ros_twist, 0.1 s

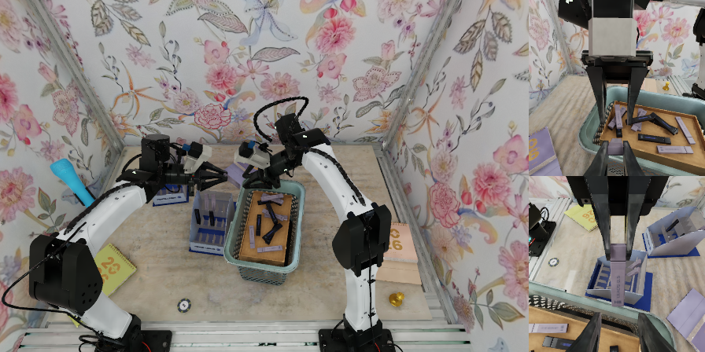R 365 -8 263, -6 82 -57, 100 7 0, 33. L 359 55 291, 8 -98 -19, -100 -8 0, 13. Camera -123 -61 884, 63 0 -78, 0 -100 -1

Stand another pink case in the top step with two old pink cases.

right_twist: {linear: {x: 0.018, y: -0.121, z: -0.051}, angular: {x: -0.64, y: -0.31, z: 0.05}}
right_gripper: {position: 0.028}
left_twist: {linear: {x: 0.031, y: 0.030, z: -0.029}, angular: {x: 0.32, y: 0.50, z: 0.43}}
left_gripper: {position: 0.008}
